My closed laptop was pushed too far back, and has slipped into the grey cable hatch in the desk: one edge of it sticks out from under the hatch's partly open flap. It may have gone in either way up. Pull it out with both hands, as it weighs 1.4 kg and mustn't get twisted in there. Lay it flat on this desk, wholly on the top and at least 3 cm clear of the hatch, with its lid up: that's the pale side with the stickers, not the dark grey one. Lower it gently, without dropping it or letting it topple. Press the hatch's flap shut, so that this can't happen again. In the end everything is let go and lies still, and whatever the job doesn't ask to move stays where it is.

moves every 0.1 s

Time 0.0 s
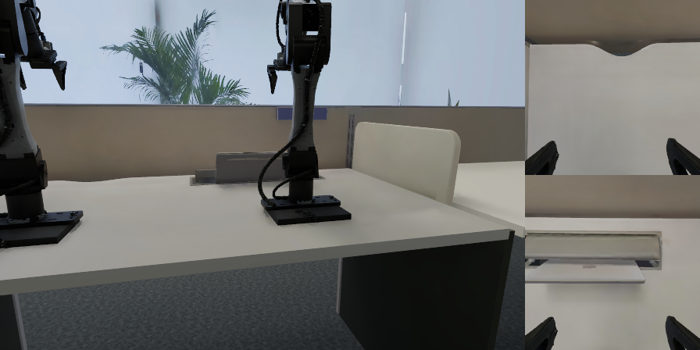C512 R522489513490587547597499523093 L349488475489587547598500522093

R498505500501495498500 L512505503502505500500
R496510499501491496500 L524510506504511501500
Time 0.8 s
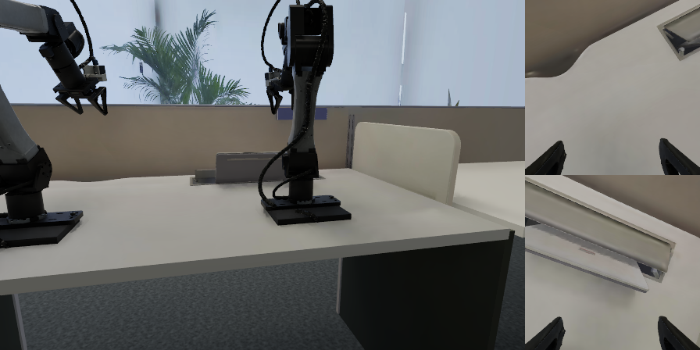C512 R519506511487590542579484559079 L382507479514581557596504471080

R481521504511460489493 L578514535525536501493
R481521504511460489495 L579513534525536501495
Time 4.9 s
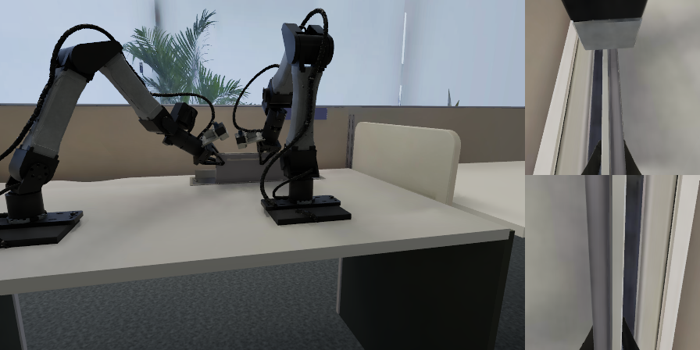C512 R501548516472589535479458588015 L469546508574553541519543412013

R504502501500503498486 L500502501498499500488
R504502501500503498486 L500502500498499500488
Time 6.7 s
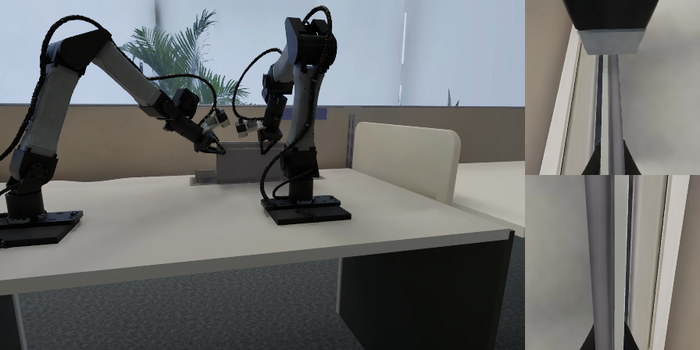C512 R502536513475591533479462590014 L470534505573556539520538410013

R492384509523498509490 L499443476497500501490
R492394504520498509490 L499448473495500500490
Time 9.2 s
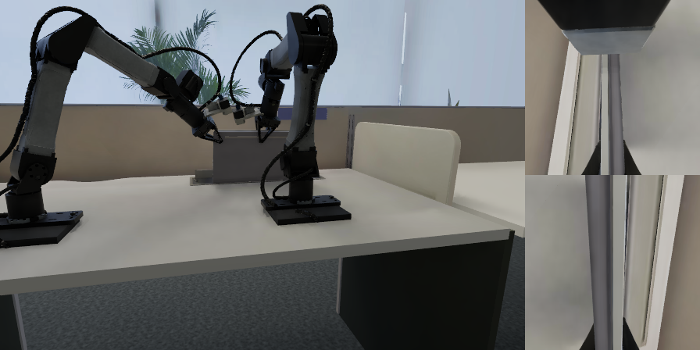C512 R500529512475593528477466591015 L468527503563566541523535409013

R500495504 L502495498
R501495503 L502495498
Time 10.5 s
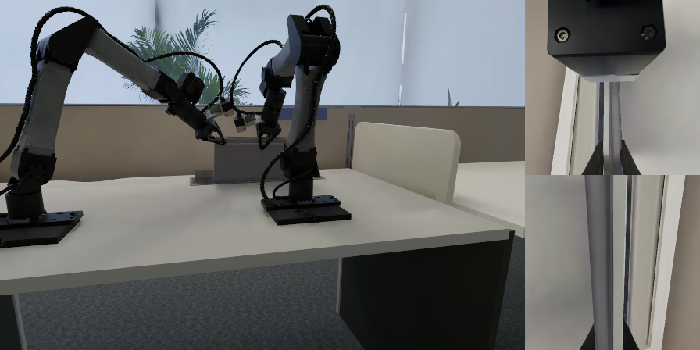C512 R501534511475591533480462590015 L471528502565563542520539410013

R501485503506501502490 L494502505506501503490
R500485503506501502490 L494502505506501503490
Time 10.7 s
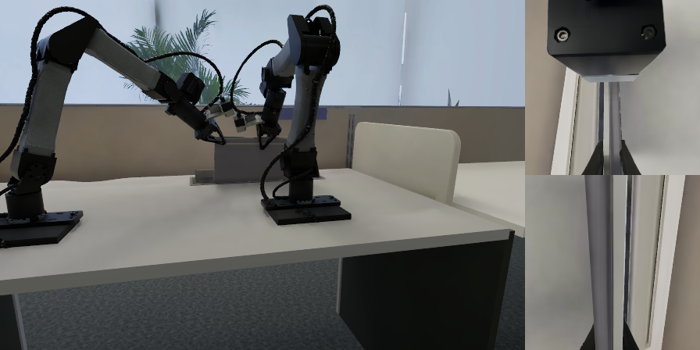C512 R501534511475591533480461590015 L471528502566562542520540410013

R499485503506501502490 L494502505506500503490
R499486503506501502490 L495502504505500503490
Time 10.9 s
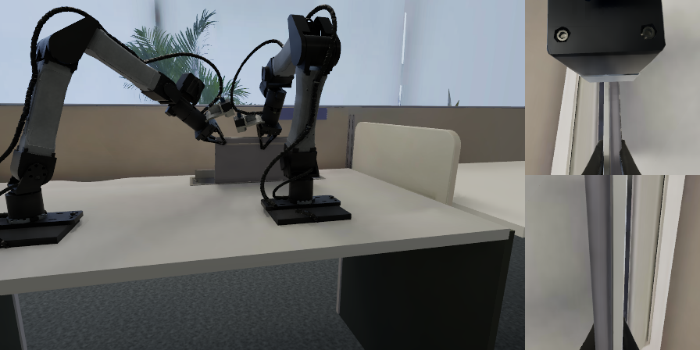C512 R501534511476591534480461590015 L471528502567562542520540411013

R498487503505500503490 L495501503504501504490
R497487504505500503490 L494501503504500504490
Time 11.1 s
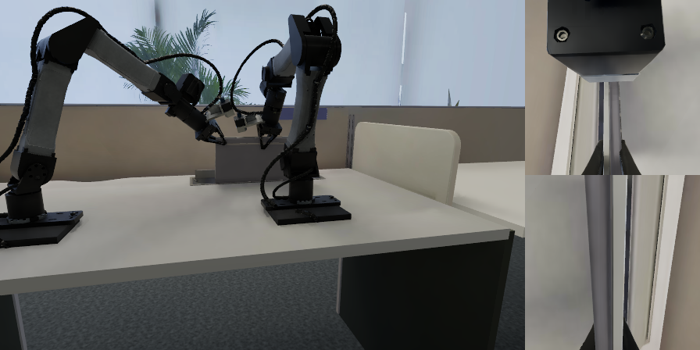C512 R502534511476591535480460590015 L471528502567561542519541411013

R496487504504500503490 L495501502503500504490
R496488504504500503490 L495502502503500504490
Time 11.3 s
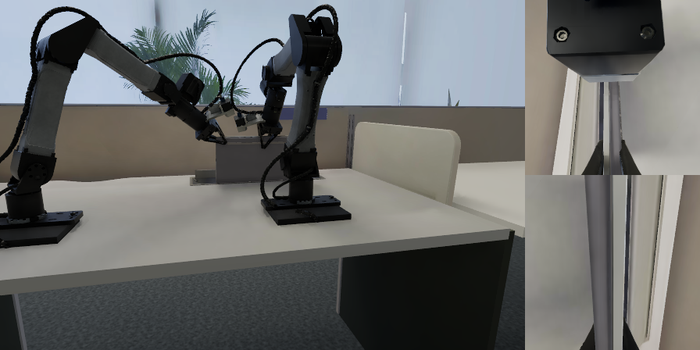C512 R502533511477591535480460589015 L472528502567561542519541411013

R495490505504499503490 L494503502503500504490
R494491505503499503490 L494504503502499504490
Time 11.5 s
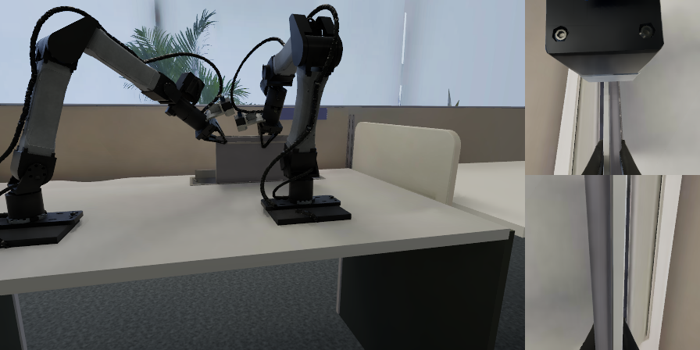C512 R502533511477590536481460589015 L472527502568560542518542411013

R494492506503499503490 L493505503502499504490
R495493506503499503490 L494505503501499504490
R495493506503499503490 L494505503501499504490
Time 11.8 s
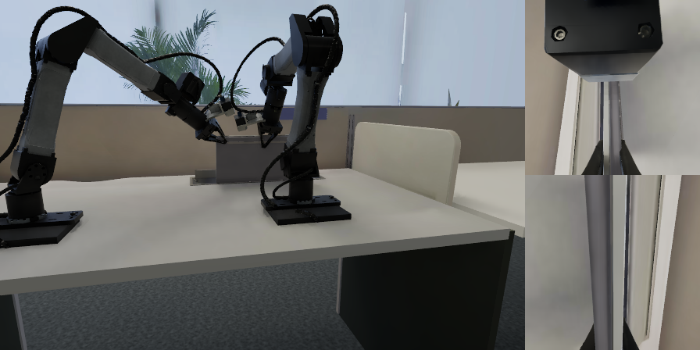C512 R502533511477590536481460589015 L472527502568560543518542411013

R495491505503499503490 L495502501501499504490
R495490504503499503490 L496498500501499503490
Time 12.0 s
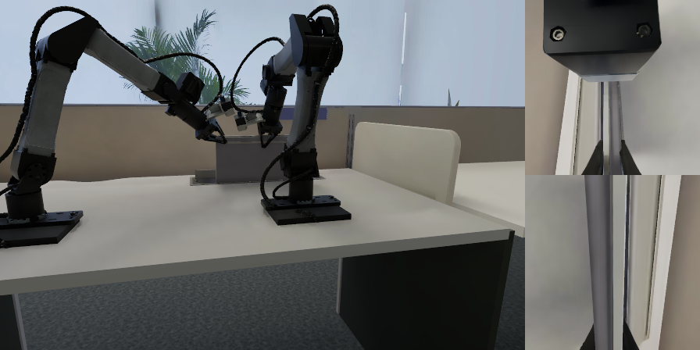C512 R502532511477590536481459589015 L472527502568560543518543411013

R496489503503499503490 L497494498501499503490
R497488503503499502490 L498491497
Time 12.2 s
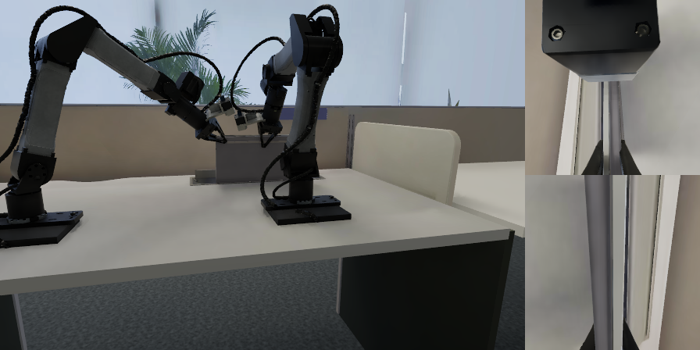C512 R502532510476590536481459589015 L472527502567560543518543412013

R497487503503499502490 L499489496501499501490
R498487503502499502490 L500487496
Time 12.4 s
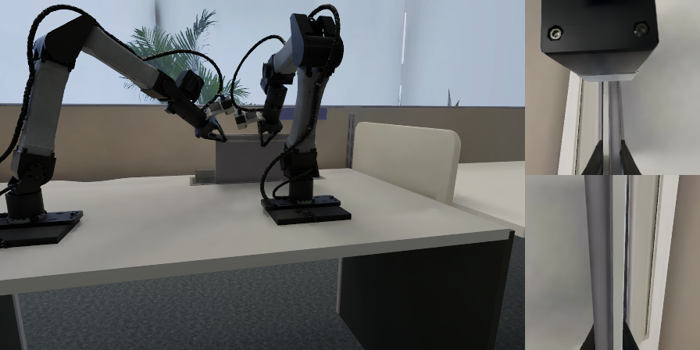C512 R502531510476590536481459589015 L472526501567560543518544412013

R499487503502499502490 L501486496
R499485503503499501490 L501484496
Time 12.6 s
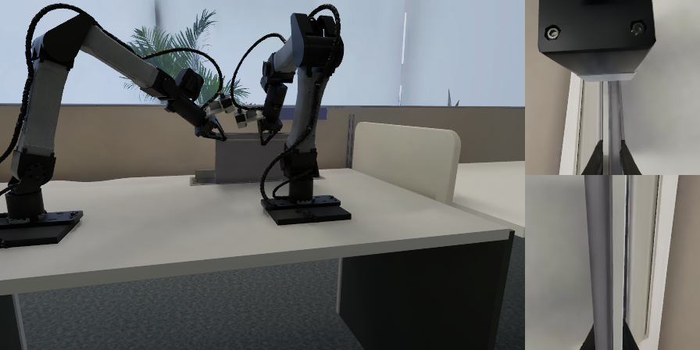C512 R502530509476590536481459589015 L472525501567560544518544412013

R499484502503499501490 L502483495
R500482501503499501490 L502482494
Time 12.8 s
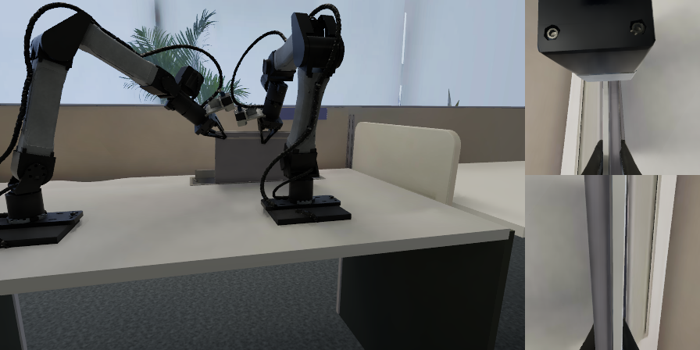C512 R502529509475590536481459589015 L472523500567560544518544412013

R500483501503499501490 L502482494
R500481500503499501490 L502480493
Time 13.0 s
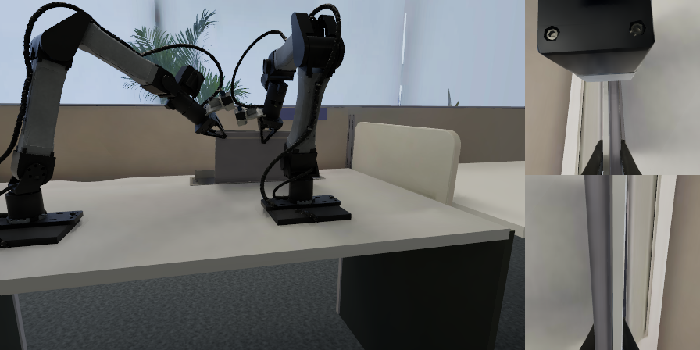C512 R502529509475590536481459589015 L472523500566561544518544412013

R500477498503499501490 L501477493
R500476498503499501490 L500475493
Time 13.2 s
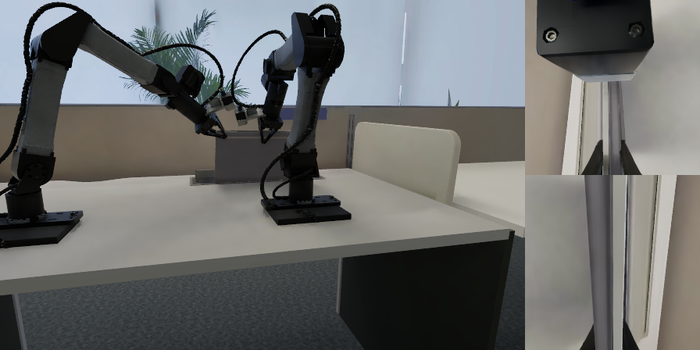C512 R502529509475590536481460589015 L472523500566561544518545412014

R501472496503499501490 L500472491
R500500500500500500490 L500500500500500500490
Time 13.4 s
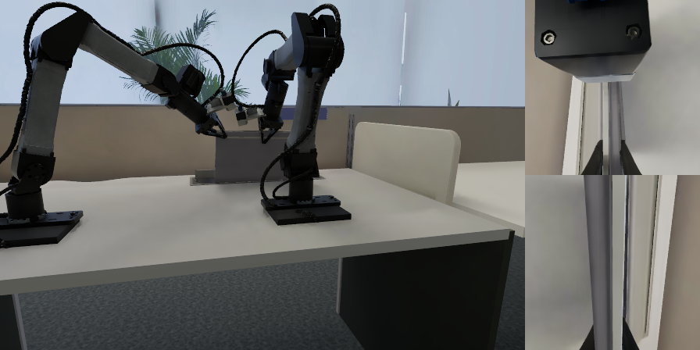C512 R502529509475590535481460590015 L472523500565561545518545413014

L500500500
hold
L502499498
L502499497
L502499498
L502499498
L502499498
L502499498
L502499498
L501499498
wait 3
R500503503 L500503501
R499506505502500500490 L499507503499500500490
R499509507 L500509504498499499490
R499509507 L500509503
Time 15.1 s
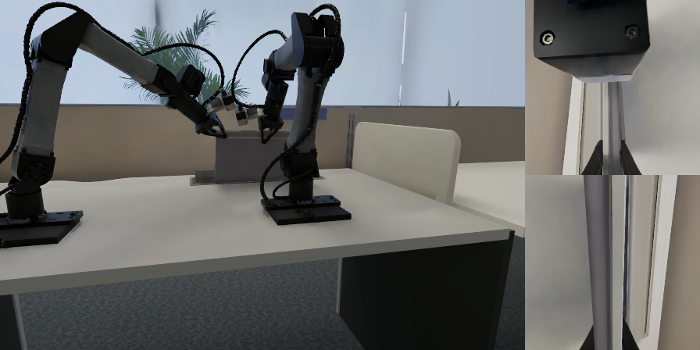C512 R502529509475590535481460590015 L472523500565561545518545413014

R498507509503499501490 L500508505499500500490
R497505512504499501490 L499506508500500500490
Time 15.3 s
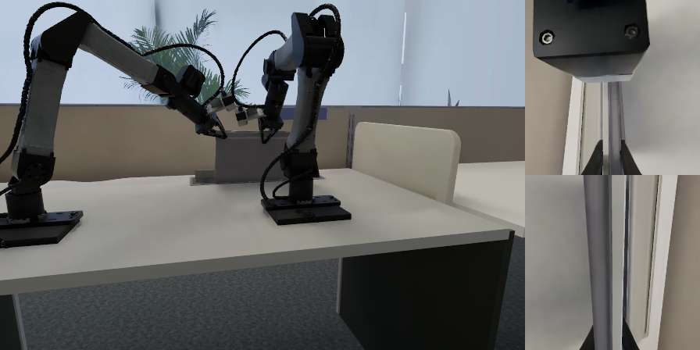C512 R502529509475590535481460590015 L472523500565561545518545413014

R496504513505499501490 L499505509
R496503515506499501490 L499504510502500500490
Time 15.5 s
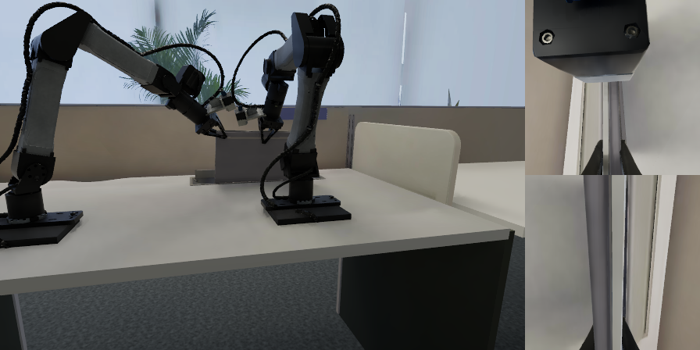C512 R502529509475590536481459589015 L472523500565561545518546413014

R496502516506499501490 L499503511
R496503515506499501490 L499503510
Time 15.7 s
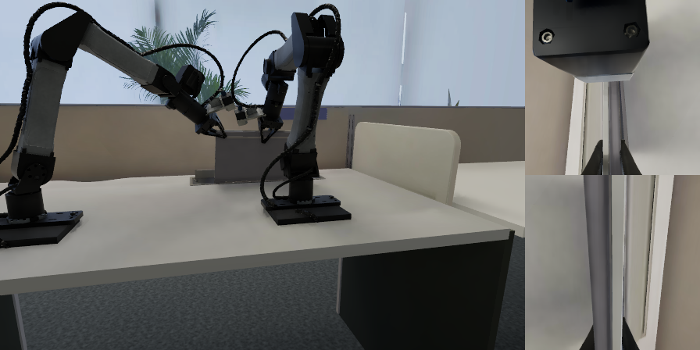C512 R502528510475589537481458589015 L472523500565560546518547413014

R496504513505499501490 L499504509
R497504512505499501490 L500504508
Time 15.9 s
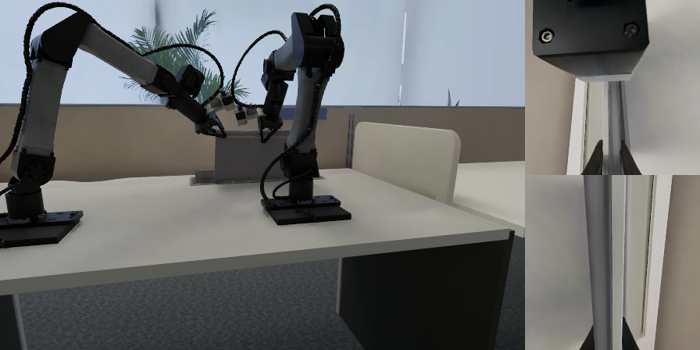C512 R502528510475589537481458589015 L472522501565560546517547414014

R497504512504499501490 L500505508
R497505511504499501490 L500505508
R497505511504499501490 L500505507
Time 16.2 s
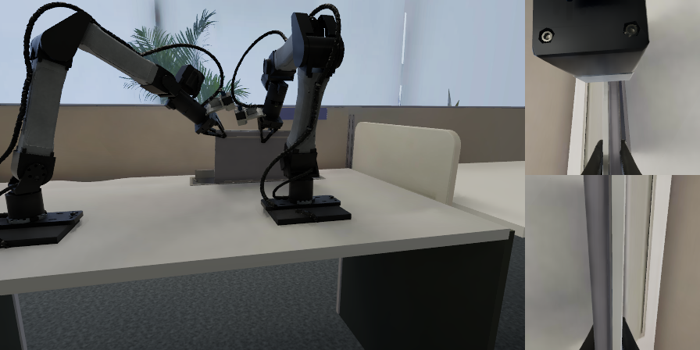C512 R502528510474589538481457588015 L472522501565560546517548414014

R497504511504499501490 L500505507
R498504510504499500490 L501505507
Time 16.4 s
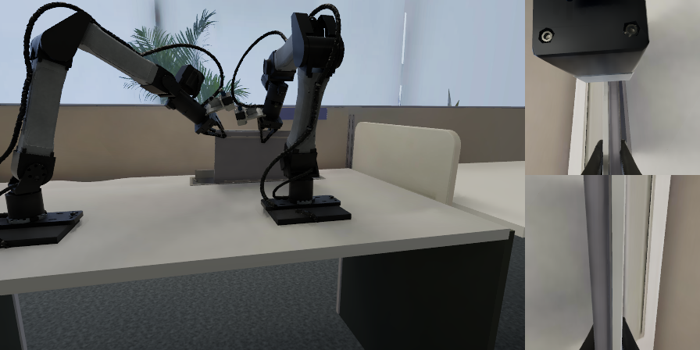C512 R502528510474589538481457588015 L471522501565560547517548414014

R498504510504499500490 L501505507
R498504510503499500490 L501504506
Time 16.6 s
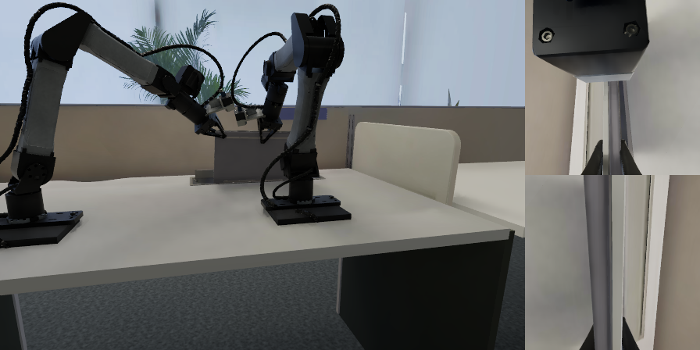C512 R501529511473588538482456588015 L471523502565560547517549414014

R499502508503499500490 L502503505
R499500507 L502502504
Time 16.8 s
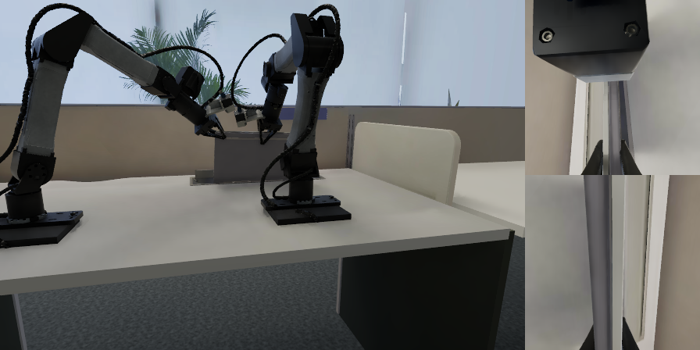C512 R501530511473588539482456588015 L471524502565560547516549414014

R500499506 L503500502
R499498505 L502499501
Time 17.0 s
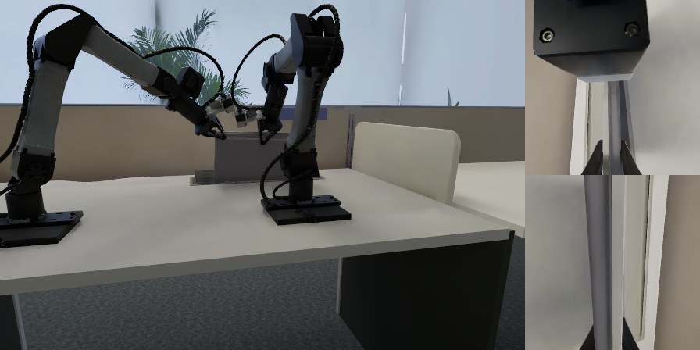C512 R501530512474588539482456588015 L471524503565560546516549414014

R499498504 L502499500
R499498503 L502499499
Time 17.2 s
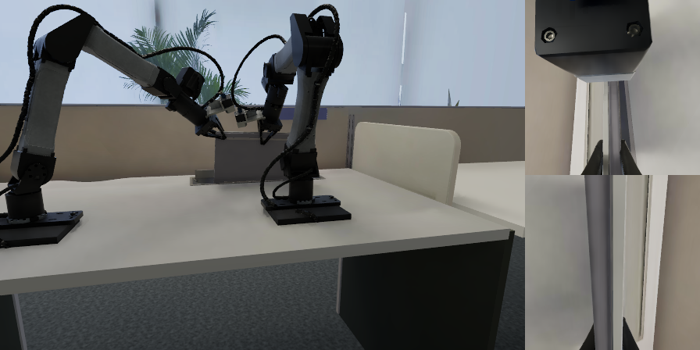C512 R501530512474588539482455588015 L471524503565560547516549414014

R499498502 L502499499
R499498502 L502499498
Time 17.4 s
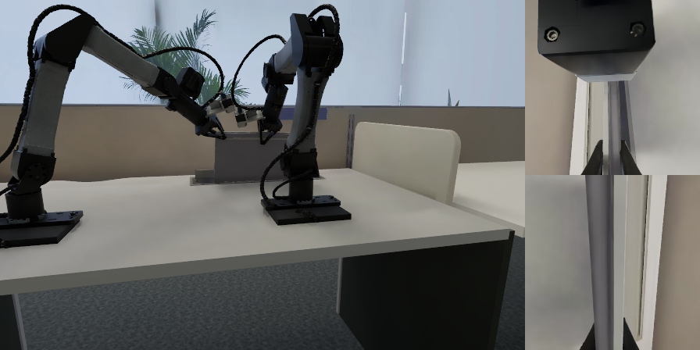C512 R501530512473588540482455588015 L471524503565560547517549414014

R499498501 L502499498
R500499501 L501499499
R500499502 L501499499
R500499501
hold
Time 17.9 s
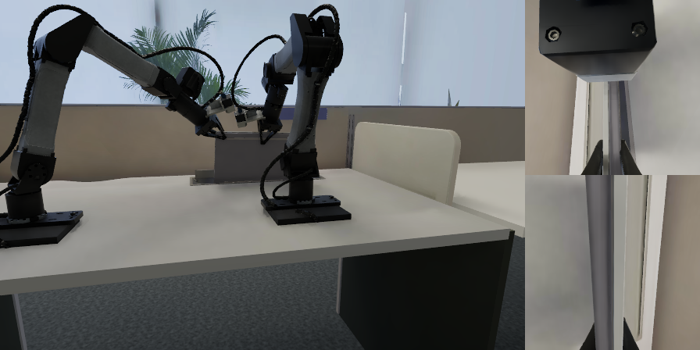C512 R501530512473588540482455587015 L471524503565560547517548414014

R501495497500499499490 L500496495
R502491492499499498490 L500492492
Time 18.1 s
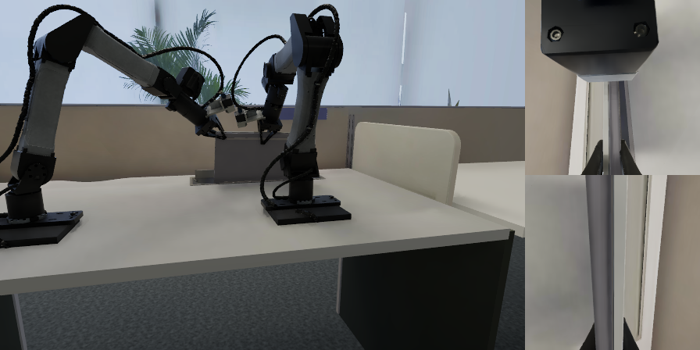C512 R501530512473588540481455587015 L471524503565560546517548414014

R504483485498499498490 L500484486498499501490
R506475479497500498490 L500476481
